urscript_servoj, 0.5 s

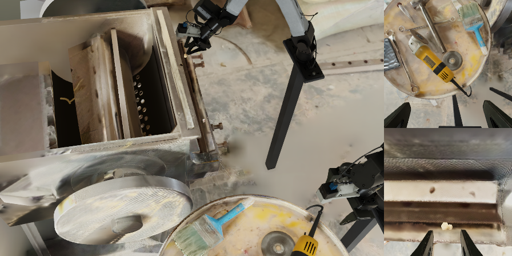R joints -36 121 53 15 -22 -25, 396 -521 -34, 68 -3 -74, -6 -100 -2, 35. L joints 14 76 98 -83 5 12, 275 360 322, 50 3 -87, 1 -100 -3, 92. Camera 746 690 1433, -15 -50 -85, -96 29 0
servoj([-0.6307, 2.1189, 0.9333, 0.2667, -0.3791, -0.4287]) # right
rq_move(157) # right
servoj([0.2380, 1.3266, 1.7147, -1.4453, 0.0902, 0.2101]) # left
rq_move(0) # left

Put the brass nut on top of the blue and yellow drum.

servoj([-0.6109, 2.1661, 0.9583, 0.2808, -0.3530, -0.4125]) # right
